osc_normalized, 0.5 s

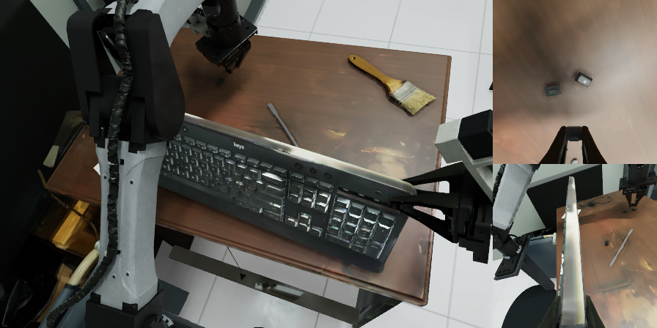R 261 -44 169, 2 94 -33, 97 -10 -23, 23. L 507 298 54, 10 12 -99, 90 -44 4, 17. Camera 72 9 570, 39 31 -87, 35 -92 -17

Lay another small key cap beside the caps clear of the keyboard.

[0.000, 0.000, 0.000, 0.000, 0.000, 0.000, 0.74, 0.007, 0.000, -0.091, -0.004, 0.008, 0.003, 0.95]
